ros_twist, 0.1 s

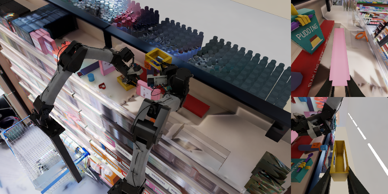R 492 -57 295, 39 92 0, 0 0 100, 36. L 489 83 74, 8 -85 -51, -99 -11 2, 21. Camera -190 -532 1023, 50 42 -75, 64 -77 0

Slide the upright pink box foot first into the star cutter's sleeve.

right_twist: {linear: {x: 0.000, y: 0.000, z: 0.000}, angular: {x: 0.00, y: 0.00, z: 0.00}}
right_gripper: {position: 0.000}
left_twist: {linear: {x: 0.004, y: -0.003, z: -0.001}, angular: {x: 0.03, y: -0.02, z: -0.03}}
left_gripper: {position: 0.000}
